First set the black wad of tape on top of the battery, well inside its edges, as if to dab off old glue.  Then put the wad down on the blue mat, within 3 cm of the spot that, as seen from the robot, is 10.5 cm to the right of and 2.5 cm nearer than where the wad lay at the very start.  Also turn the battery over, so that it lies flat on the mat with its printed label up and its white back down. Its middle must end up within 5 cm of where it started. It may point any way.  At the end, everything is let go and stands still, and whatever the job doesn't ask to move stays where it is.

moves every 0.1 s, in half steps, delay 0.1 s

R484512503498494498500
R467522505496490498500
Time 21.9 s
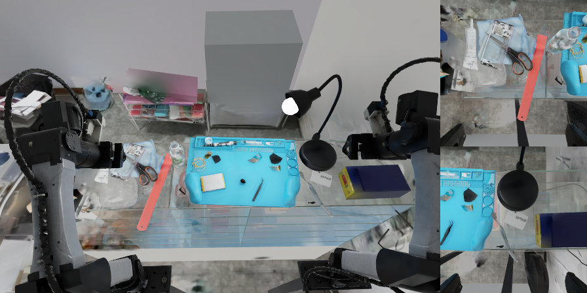C556 R598647343498590544600501502093 L419647339501591542600499501093

R445538508492482495500
R435544509490480493500
R435546509491480491500
R437546511491482491490
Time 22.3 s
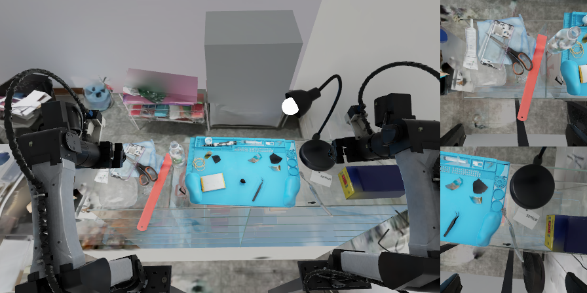C556 R588653343494592539599500514093 L419647339501591542600499501093

R439550515491482491490
R434554517491480491494
R459538513494488494500
R457536513494488494490
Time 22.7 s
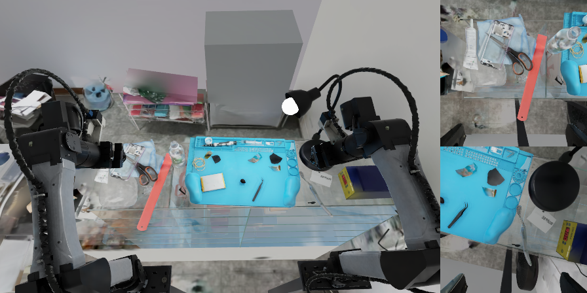C556 R577661345493594533596498527084 L419647339501591542600499501093

R453538512495486492490
R437550513491482491494
R451542508492486493500
R455540511492488493490
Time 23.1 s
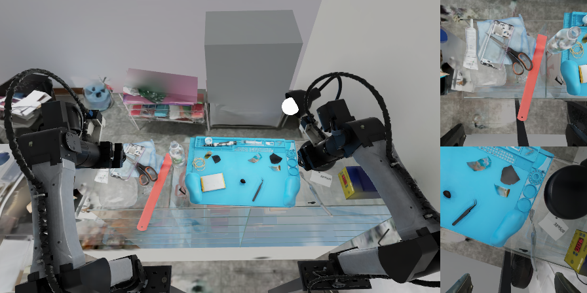C556 R568667346492596528593496537074 L419647339501591542600499501093

R451540510493486491490
R437550511491480491494
R451540508492484493500
R455536511492486493490
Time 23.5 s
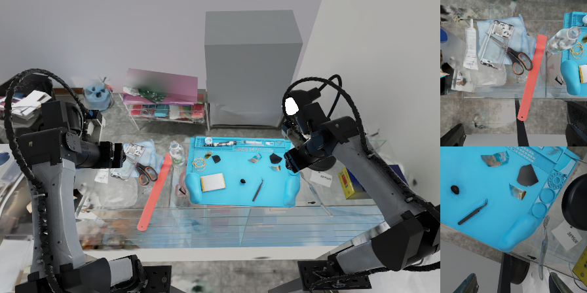C556 R559674347493597523588496547064 L419647339501591542600499501093

R451536510492484493490
R435546511491478491494
R449532510494482494500
R449528512496482494490
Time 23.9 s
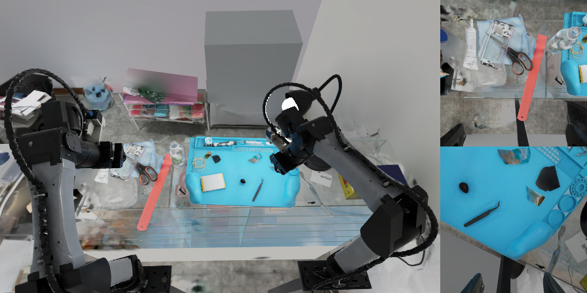C556 R550681348494599516584496555055 L419647339501591542600499501093

R447526516496480494490
R434538519494474494494
R449532510494478494500
R451536506492478493490
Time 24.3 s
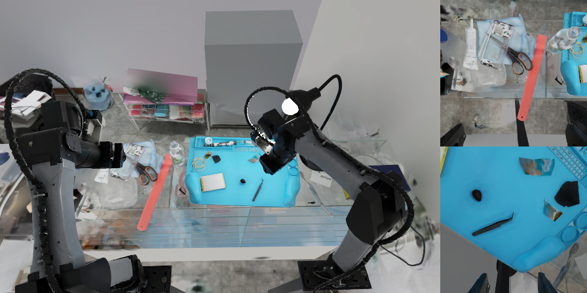C556 R541687350495599512578496563045 L419647339501591542600499501093

R449536508492476493490
R435544511490470493494
R454538504490476493500
R460540501490478493500
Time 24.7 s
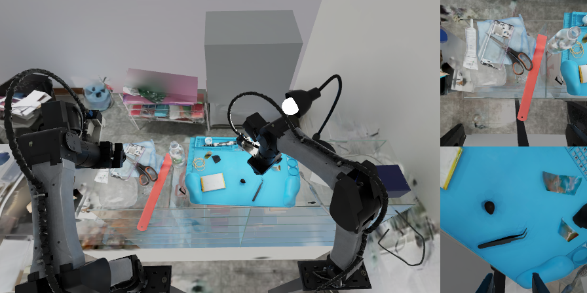C556 R533694352498600508570496571035 L419647339501591542600499501093

R466536501492480495500
R464538503492480495500
R464540497492480495500
R470534498492484495500
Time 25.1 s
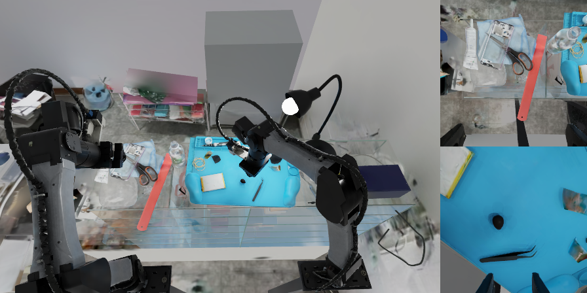C556 R528701353500600504564497577035 L419647339501591542600499501093

R476524498494486498500
R480518498494488498500
R484516497494488498500
R484518495494490498500
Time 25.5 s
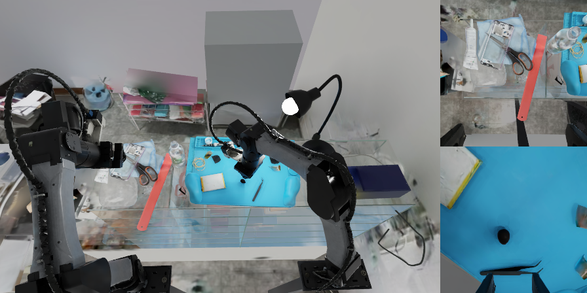C556 R524705354501600503560497580035 L419647339501591542600499501093

R487518493494490498500
R487518493492490497500
R487516493494490498500
R489510493494492498500
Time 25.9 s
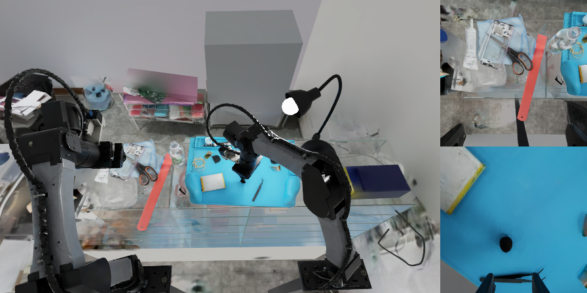C556 R523708355501600502558497582035 L419647339501591542600499501093

R495506490494492498500
R497504492494494500500
R499504492494494500500
R499504492494496498500
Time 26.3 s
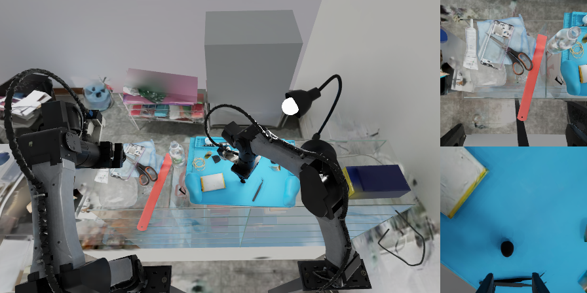C556 R522708355501600502556497582035 L419647339501591542600499501093

R499504490494496498500
R499504492494496500500
R499504490494496498500
R499504490494496498500
R499504490494496498500
R499504490494496498500
R499504490494496498500
R499504490494496498500
R499502490
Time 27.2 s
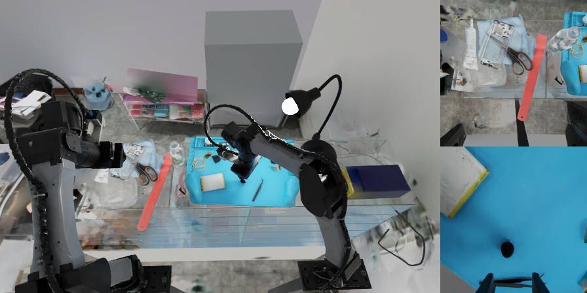C556 R522708355502600502556498583035 L419647339501591542600499501093

R501500492
R500500496
hold
hold
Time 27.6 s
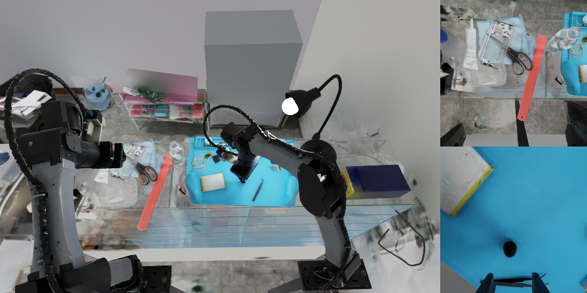C556 R522709354502600501555498584035 L419647339501591542600499501093

hold
R500500496
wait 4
R500506498
R500512498
R500514498
R500520496
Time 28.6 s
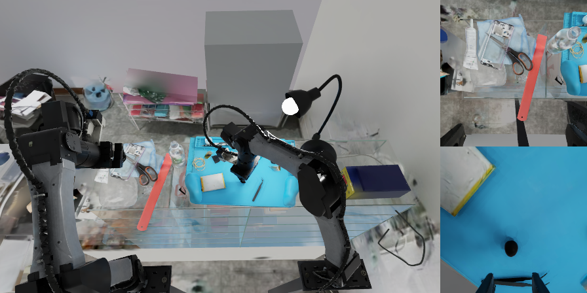C556 R522709354502600500555499584035 L419647339501591542600499501093

R502526494
R505526492
R502526494
R502526496
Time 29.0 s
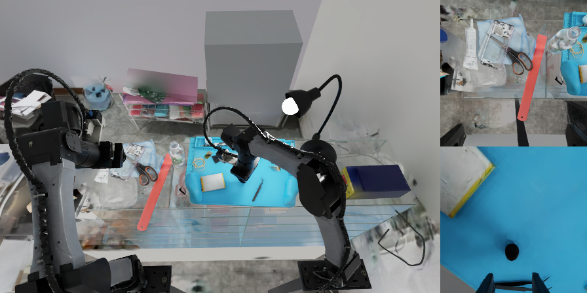C556 R522711353502600500555499584035 L419647339501591542600499501093

R502526496
R502528494
R502528494
R500526494
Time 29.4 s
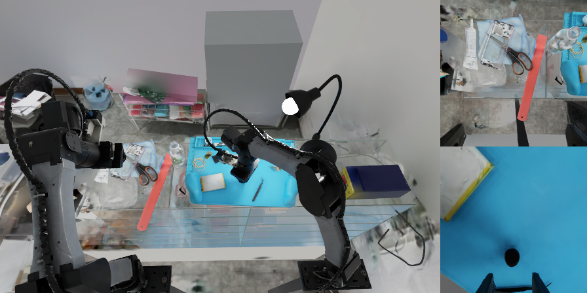C556 R522713353502600500555499584035 L419647339501591542600499501093

R502528494
R502528496
R502528496
R502528496
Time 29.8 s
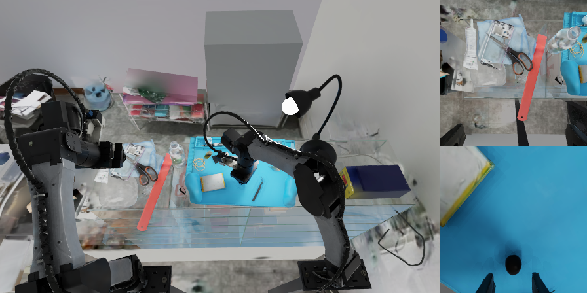C556 R522715353502600500554499584035 L419647339501591542600499501093

R502528496
R502526496
R502528496
R502528496
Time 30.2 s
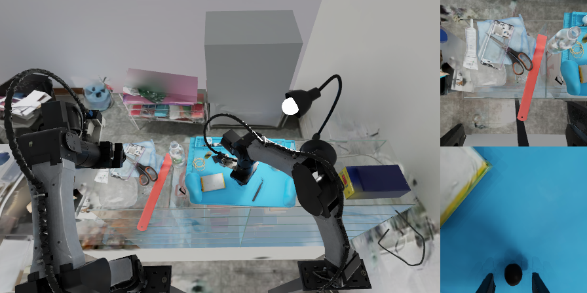C556 R521718353502600500554499584035 L419647339501591542600499501093

R504526494
R504528494
R504528494
R502526496
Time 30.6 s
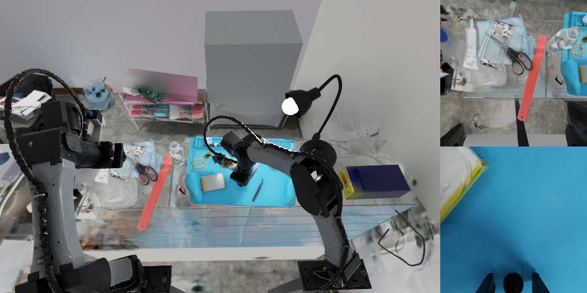C556 R521720353502600500554499584035 L419647339501591542600499501093

R500500500500500500500
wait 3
R498496502500500500489
R498492502500500500489
R498492502500500500479
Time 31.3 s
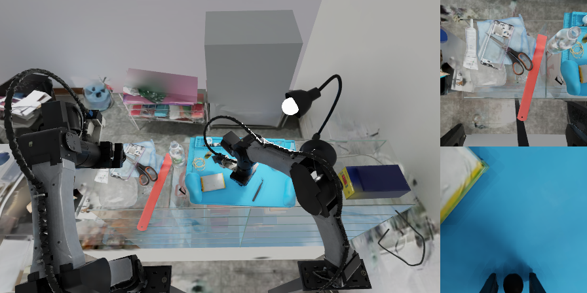C556 R521720353502600500554499584027 L419647339501591542600499501093

R500496498500500500485
R502498496500500500492
R502500496500500500495
R502500496500500500495
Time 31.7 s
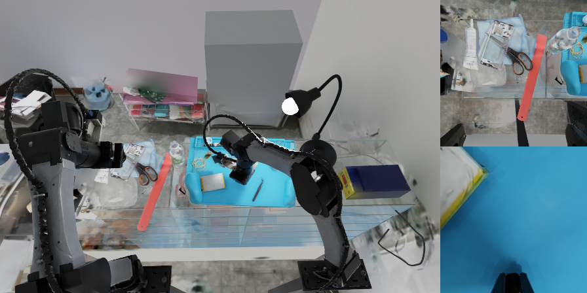C556 R521719354501600501554499584015 L419647339501591542600499501093

R502500496500500500495
R500476496
R496452496
R468444496
R438444499
R424458494
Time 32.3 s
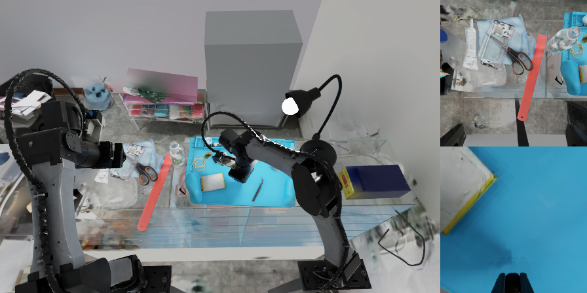C556 R518714354501600501553498585015 L419647339501591542600499501093

R425490486496504498490
R433510481492508493490
R441512485492510493504
R459506489494510496500
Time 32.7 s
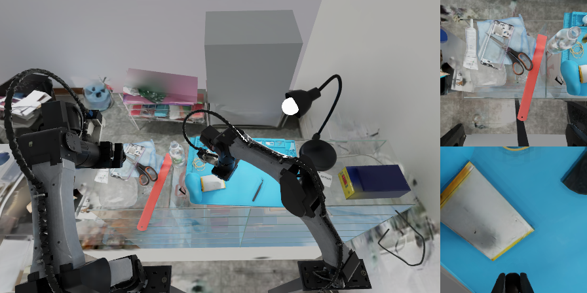C556 R503710354499600503551498586014 L419647339501591542600499501093

R471510490494510496500
R481514490494510496490
R478520496496508496490
R483522493496508496504
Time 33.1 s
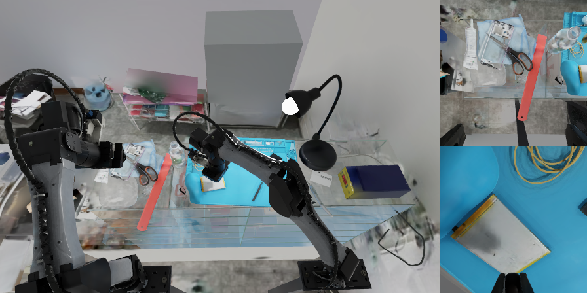C556 R496712353499600502552499585014 L419647339501591542600499501093

R490522493498506496500
R498520494498506496500
R502518500498506498490
R504524502498506498490
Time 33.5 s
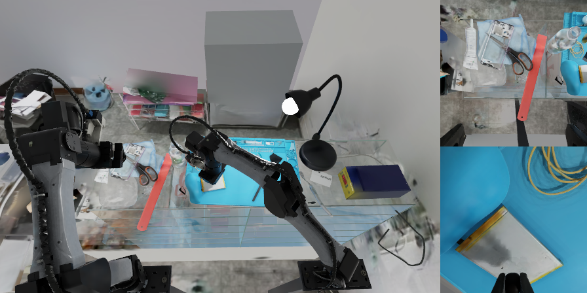C556 R493715352500600501553499585015 L419647339501591542600499501093

R502528502498506498504
R502528502500506498500
R504524500498506498500
R504520500498506498490
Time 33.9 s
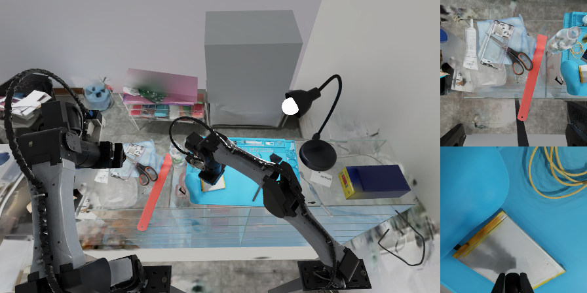C556 R493717352501600500553499585015 L419647339501591542600499501093

R502514502
R502514502500506498504
R502512502
R502510502
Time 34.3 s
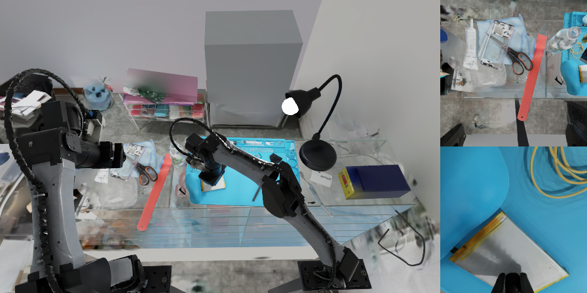C556 R493718352501600500553499585015 L419647339501591542600499501093

R502508502500504498490
R502508502
R502508502500504498504
R502508502
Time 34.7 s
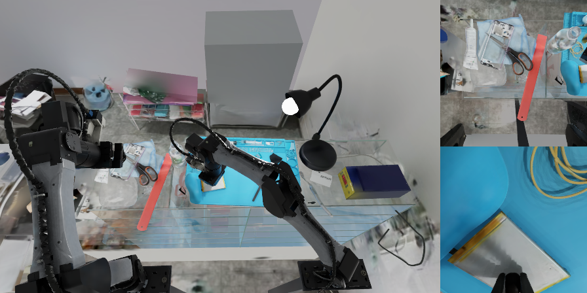C556 R494718352501600500553499585014 L419647339501591542600499501093

R502508502
R502508502500504498490
R502508502
R502508502500504498504
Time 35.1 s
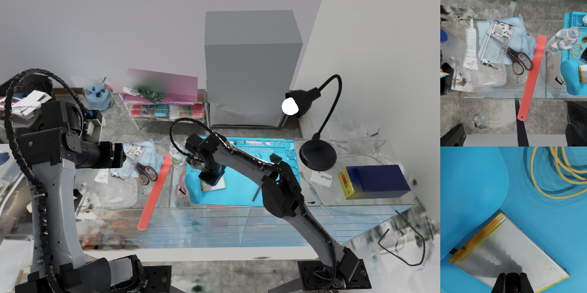C556 R494718352501600500553499585014 L419647339501591542600499501093

R502508502
R502508502
R502508502500504500490
R502508502
